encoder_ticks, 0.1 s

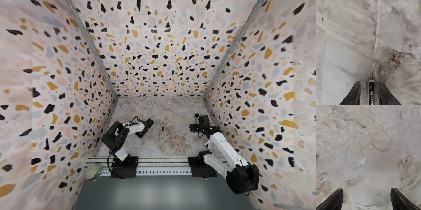R joints 8 55 39 -41 3 4, 249 -278 131, 56 4 -83, 6 -100 -1, 70. L joints -36 95 46 -43 -24 -91, 238 215 28, 23 34 -91, 82 -57 -1, 25. Camera -139 49 877, 66 -1 -75, -1 -100 0
2136,2671,2489,1581,2077,2090,70,1637,3126,2576,1559,1777,1007,25

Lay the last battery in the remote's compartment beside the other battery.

2136,2671,2489,1581,2077,2090,70,1637,3158,2568,1601,1776,1016,26
